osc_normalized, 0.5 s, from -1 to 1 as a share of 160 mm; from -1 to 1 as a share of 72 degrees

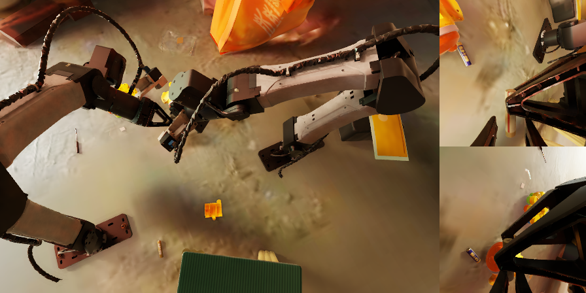R 192 -29 135, 50 49 -71, 62 37 69, 10. L 183 0 129, -39 -64 -66, -61 -35 71, 31. Camera -122 -20 701, 30 -13 -94, -42 -91 -1

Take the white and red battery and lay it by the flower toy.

[0.000, 0.000, 0.000, 0.000, 0.000, 0.000, 1.00, 0.000, 0.000, 0.000, 0.001, 0.001, 0.002, 1.00]
